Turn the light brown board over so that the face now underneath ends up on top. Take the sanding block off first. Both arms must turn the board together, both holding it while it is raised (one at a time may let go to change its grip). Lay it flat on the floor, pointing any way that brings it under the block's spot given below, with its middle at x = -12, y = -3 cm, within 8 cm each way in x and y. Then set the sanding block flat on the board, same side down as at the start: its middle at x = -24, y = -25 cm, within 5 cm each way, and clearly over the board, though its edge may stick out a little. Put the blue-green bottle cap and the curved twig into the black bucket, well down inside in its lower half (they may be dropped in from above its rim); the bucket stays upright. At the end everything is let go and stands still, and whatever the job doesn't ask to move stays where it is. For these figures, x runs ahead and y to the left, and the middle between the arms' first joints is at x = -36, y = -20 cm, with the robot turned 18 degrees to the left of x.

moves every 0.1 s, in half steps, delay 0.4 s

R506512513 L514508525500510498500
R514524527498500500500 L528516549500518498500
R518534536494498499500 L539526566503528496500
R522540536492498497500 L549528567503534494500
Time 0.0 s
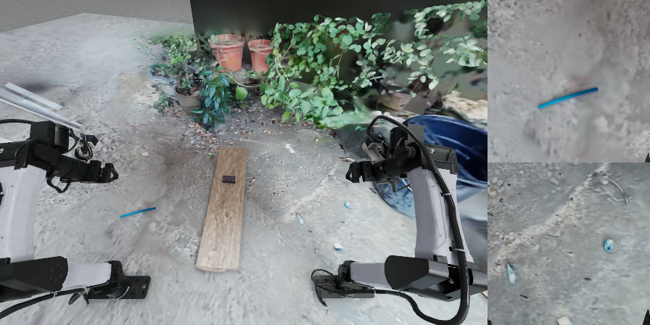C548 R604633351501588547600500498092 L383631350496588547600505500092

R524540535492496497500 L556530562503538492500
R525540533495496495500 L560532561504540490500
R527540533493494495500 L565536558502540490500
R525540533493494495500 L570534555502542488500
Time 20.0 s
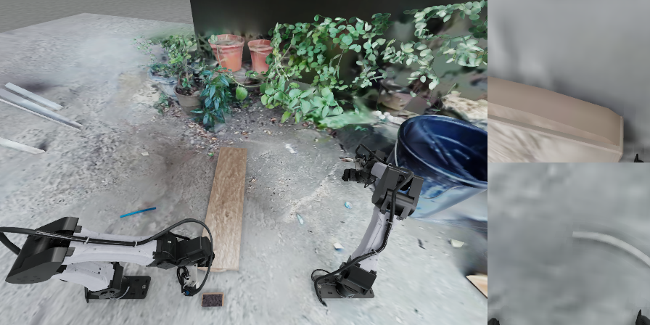C548 R647707404507589545599501483079 L464703303531592523405529509079

R499410563520534491500 L557466487495504483500
R506408570522536490500 L563466487495502483500
R511410575526538490500 L571466486495500483500
R513422575526540490494 L575464487495498481500
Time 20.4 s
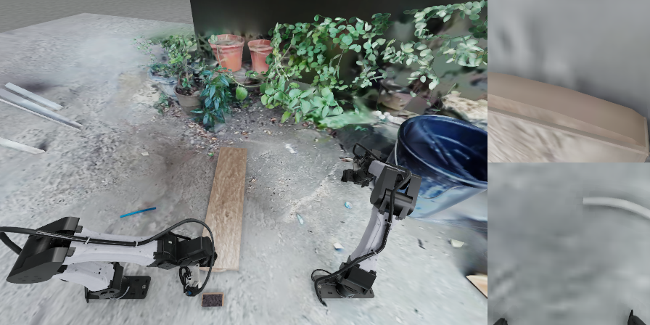C548 R645707401512593536596499472071 L467702303534591523406532510079

R510438569524540492494 L577464487497498481500
R509450566522540492495 L579464489497496481500
R509454564522538490500 L579464491497496483500
R509454566526538488500 L572464492497496483500
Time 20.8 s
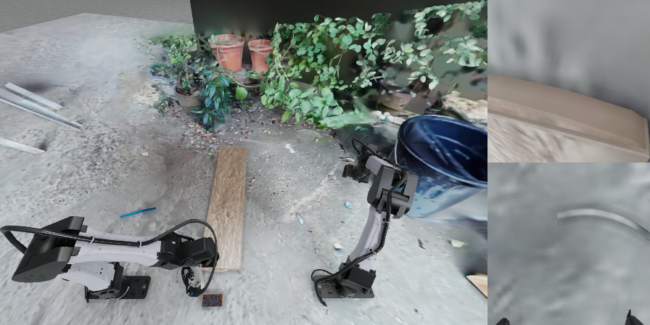C548 R647701404523592532588494454067 L470702302533591523406532509080

R509452566528538489500 L566462493499496484500
R509452564528538489500 L562460492499498482500
R509454564528538489500 L562460494499500480500
R509456564531538487500 L541470497500500486500
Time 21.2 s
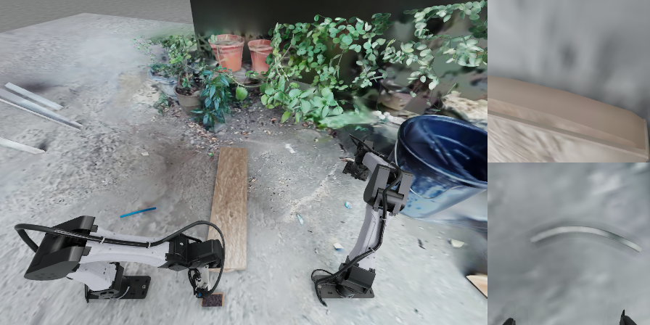C548 R650701406534590526576490436062 L475702302533591523406532506080

R507458564533538485500 L520482499501500494500
R506458562533538485500 L502486502502498500500
R506458562533536483500 L483488505503496507500
R506458562535534484500 L479460504504498501500
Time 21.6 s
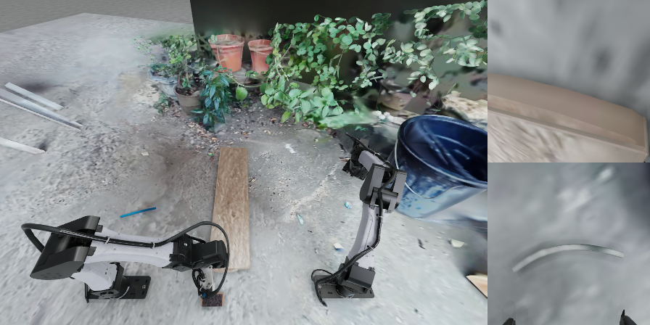C548 R654701408544587520561487422062 L477701301534591524406533505080

R504460558533530485500 L487434504506498491500
R501458555533524487500 L497418504505498483500
R504464560533522487500 L495432503506500487500
R507470564533520487500 L494452501505502493500
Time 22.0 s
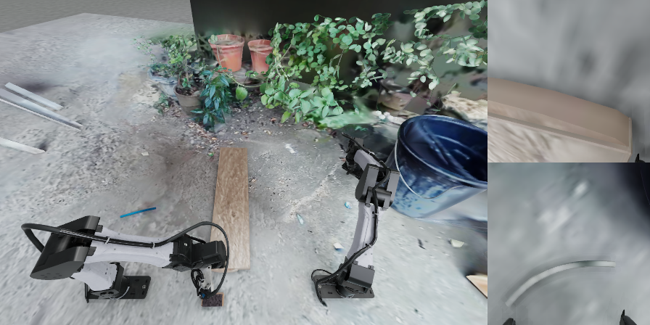C548 R657702410555582515544488411062 L474702301529593524404529504080

R502470561528514491500 L492460501505504497500
R493468552523506494500 L492458499505506497500
R487458551523500496500 L498462500505506497500
R485456552523498496500 L500462500505506495500
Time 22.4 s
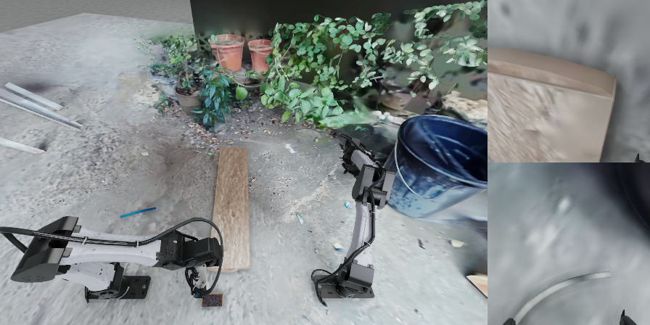C548 R660703412562578512530490405062 L473693301534591525406534504080

R485456552523496498500 L502462500505508495500
R485456552523496498500 L502460500505508495500
R486462544519496497500 L500460498505508495500
R489474531514498500500 L500458498505508495500
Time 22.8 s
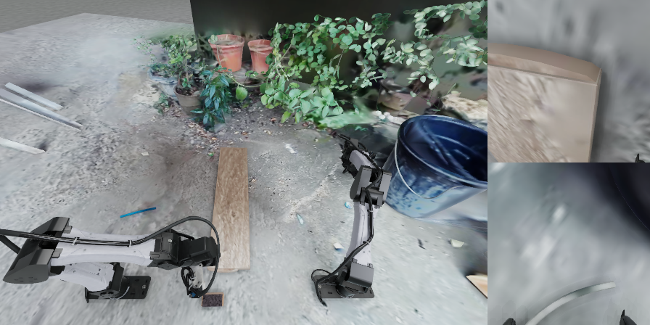C548 R661705412563577509526490404062 L470692301533591525406532506080

R495488515508498501500 L502456498505508495500
R501496508 L506462499505506493500
L512466500505504493500
L514468500505504493500
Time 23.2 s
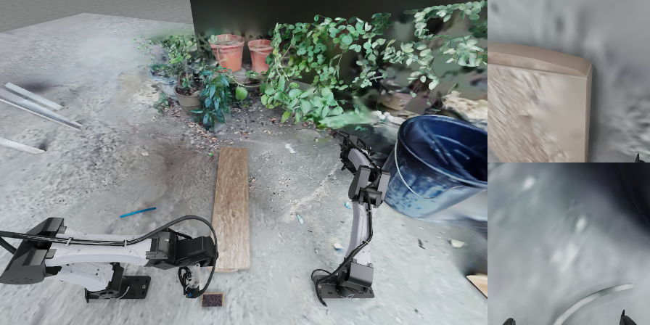C548 R659700418565575516527497404062 L468690300533591525405532508080

L514468502505504493500
L514468502503504492500
L514468502503504492500
R502498498 L512474500503502492500
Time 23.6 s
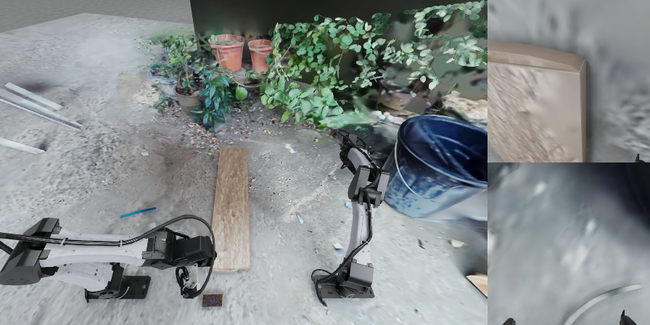C548 R659699419564575518528499404062 L467689300532591525405531509080

R502498498 L506484501
L502494500
hold
hold
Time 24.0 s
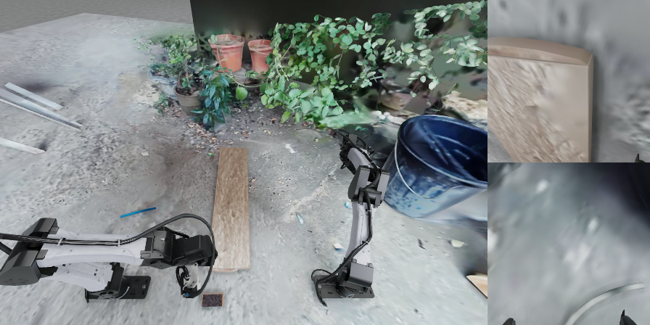C548 R658699419564575518528500404062 L469686300535590526406534511080

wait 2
R504502501500504498500
R506508503501506494500
R510512504501508492500
R514524500500510490500
R512532500497510491500
R510532500497510491500
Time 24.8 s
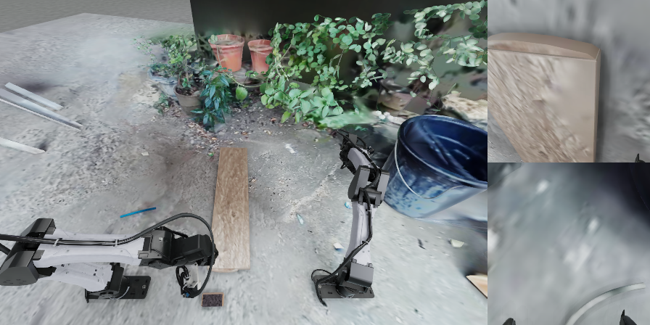C548 R659699420564574519528501404062 L469685301536590526407534511080

R508528499499508494500
R505526497499506494500
R503524496499504494500
R501530492497504495500
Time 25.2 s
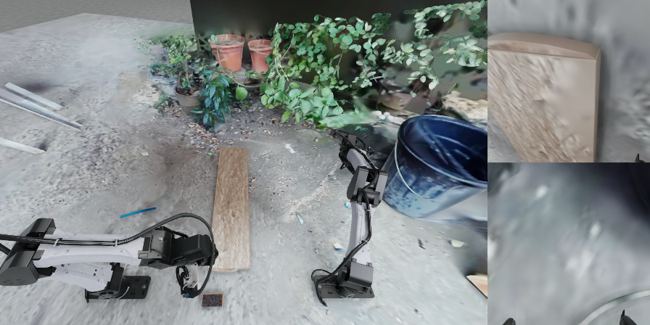C548 R660702420566573517525500403062 L469685301536590526407534511080

R498538486492504499500
R498538486490504498500
R498536486492502499460
R498532487492502499460
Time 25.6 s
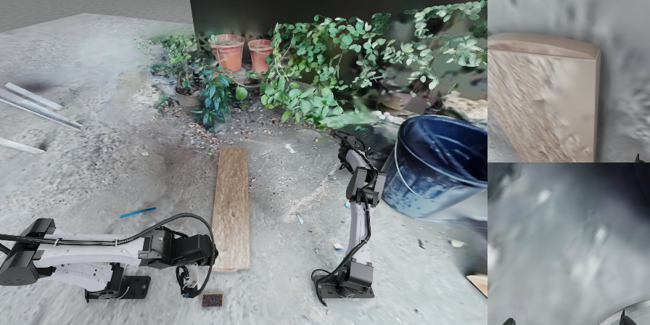C548 R661703422568571519524503403062 L469685301536590526407534511080

R498526487492502499460
R498524487492502499478
R498524487492502499494
R498522487492502499500
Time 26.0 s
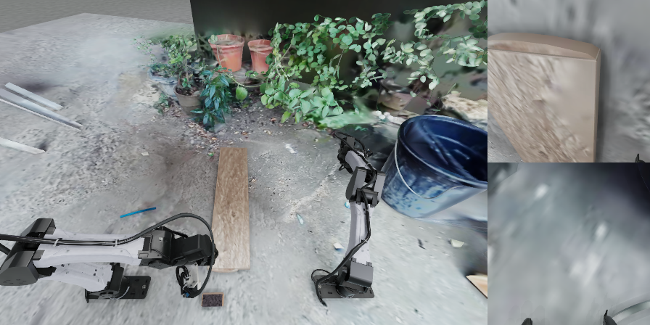C548 R661704422568571518523503403023 L469685301536590526407534511080

R498518489494502499500
R497512491
R495496493
R491484494
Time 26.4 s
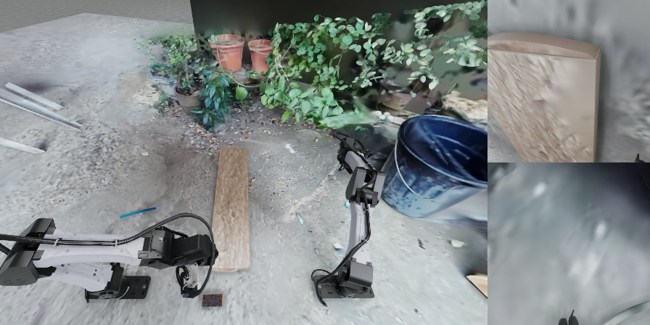C548 R661706421568571517523501403000 L469685301536590526407534511080

R483466491
R475448490
R466428486
R459410489506498501500
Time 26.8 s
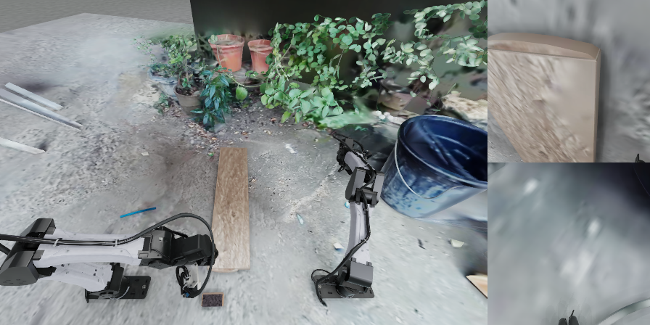C548 R662706420570570515522500402000 L469685301536590526407534511080

R469410501512498500500
R483414513516498499500
R498424514516500499500
R502432511514500498500
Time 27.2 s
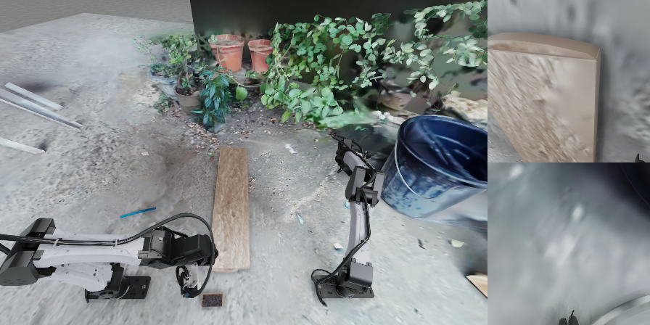C548 R657706415568572509522492403000 L469685301536590526407534511080

R502432511514500498500
R502432511514500498500
R502438513514500498500
R503454509510500500500
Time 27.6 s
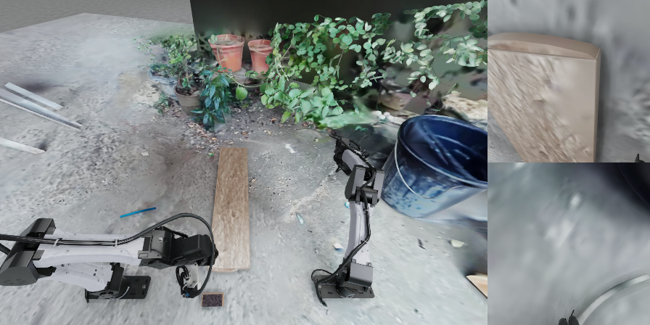C548 R655703415568572510522493403000 L469685301536590526407534511080

R501480504
hold
R500504502
R500504502
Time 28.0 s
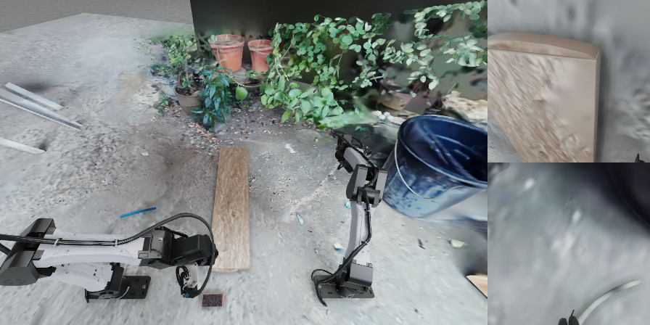C548 R655695416569571514522498403000 L469685301536590526407534511080

R502504502
R502502502
hold
hold
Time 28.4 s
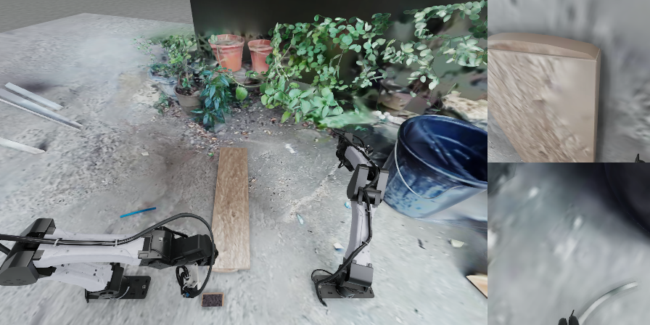C548 R655695416569571515522498403000 L469685301536590526407534511080

hold
hold
R500504502
R500506500
R500506500
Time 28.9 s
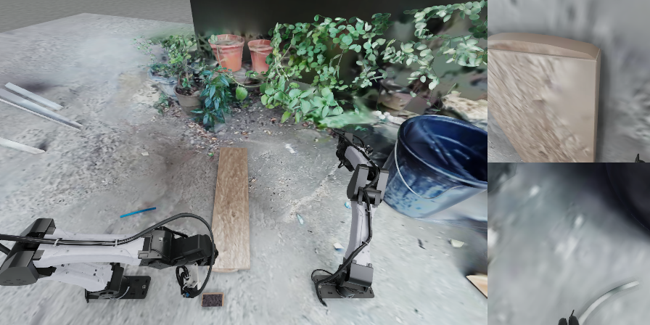C548 R655694416569571515523499403000 L469685301536590526407534511080

R500508498
R500508498
R513508498497490504514
R523510496496480510512
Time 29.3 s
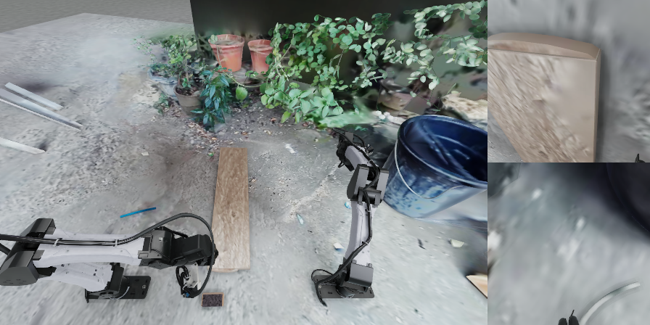C548 R655694417569571516523500403000 L469685301536590526407534511080

R534516490489470514521
R546506482487466516513
R543490487493464515507
R532486493496464513500
R517492497496468510500
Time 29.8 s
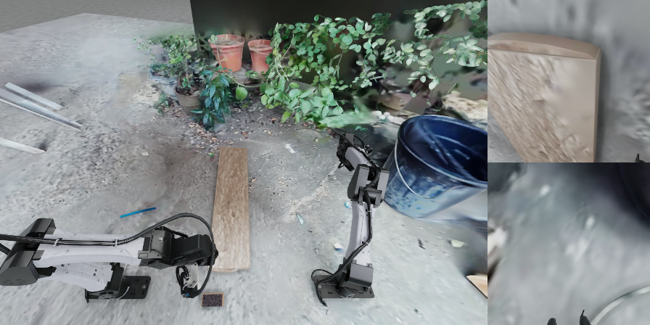C548 R657699417565574519529499404018 L469685301536590526407534511080

R508500499497474508500
R501504496497482506500
R501506496499488504500
R501512494500492502500
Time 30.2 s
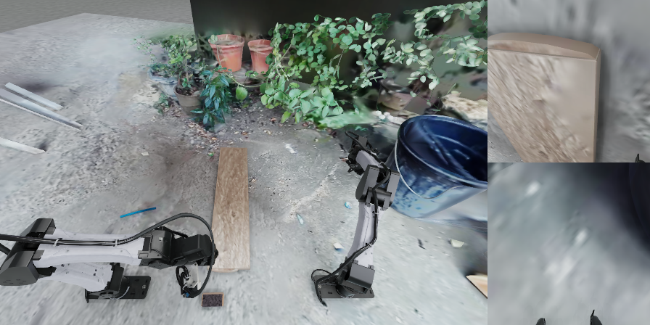C548 R664700416556579525541499409025 L469685301536590526407534511080

R501516492
R504518490
R504522490
R504524489
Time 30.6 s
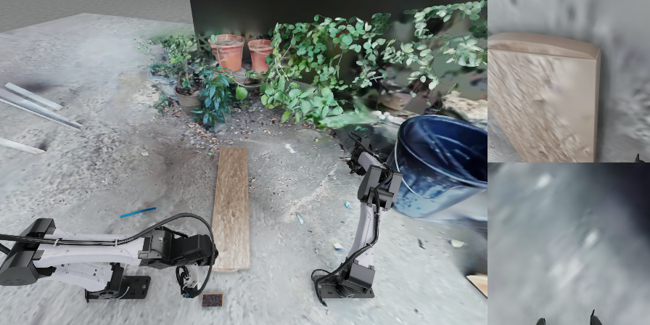C548 R663703417553580528547500412025 L469685301536590526407534511080

R504530489
R501530484
R499528484
R492528476493498503500
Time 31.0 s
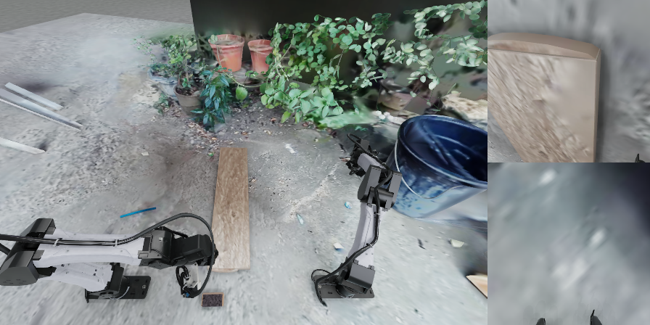C548 R663704417553579530548501412025 L469685301536590526407534511080

R488520476493498505500
R479514470493498505500
R468514462493498507500
R459514456492498509500
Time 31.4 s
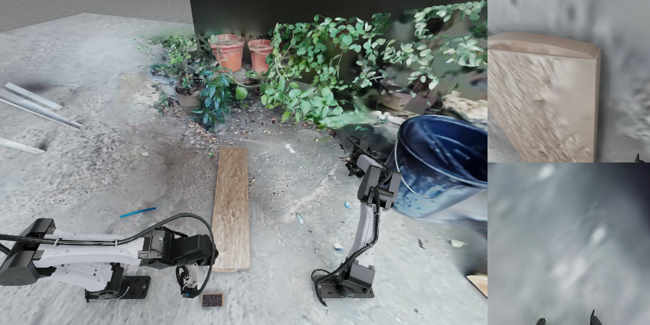C548 R663707417553580530548501412025 L469685301536590526407534511080

R455514456492498511500
R445516456492498511500
R434514456492498513500
R428516457492496513500
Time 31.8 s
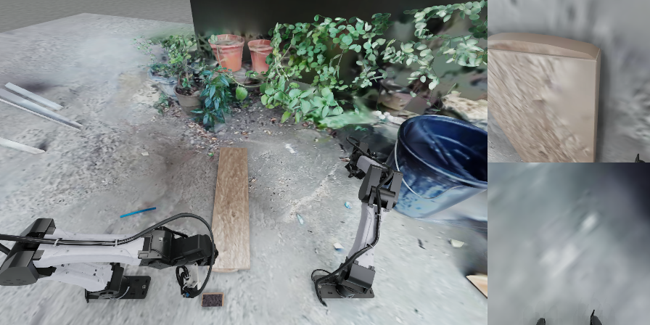C548 R662707413552581528547500412025 L469685301536590526407534511080

R427514455491496515500
R427516453491496515500
R427516453491496515500
R429516455493498515500
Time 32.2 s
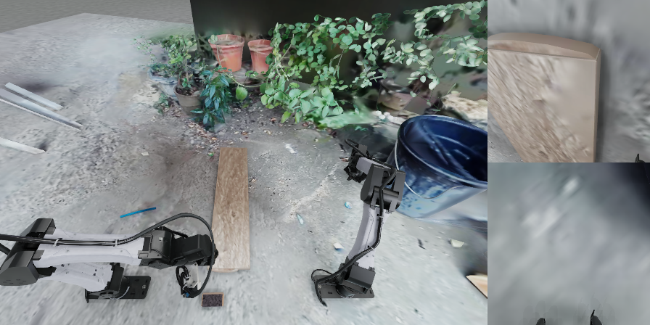C548 R656706407550583526547499412025 L469685301536590526407534511080

R431516456493498515500
R436518459493498515500 L497496504493498495500
R440520461491496515500 L496490510486496487500
R447520466492496513500 L496490511481496482500
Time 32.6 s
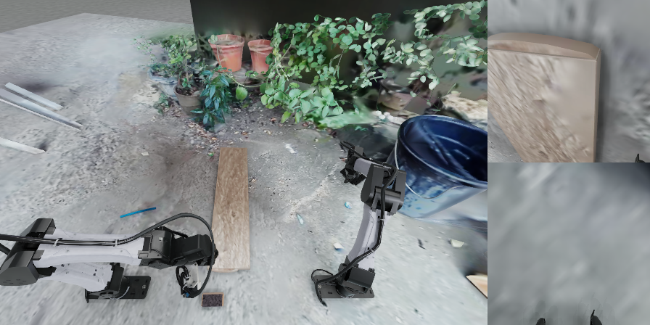C548 R649706402548585524547499412025 L469685301536590526407534511080

R451520469492496513500 L494500509477498480500
R456520472494496511500 L489514502475502481500
R462520475494496511500 L484522499475504481500
R465508478494494511500 L486522498475504479500
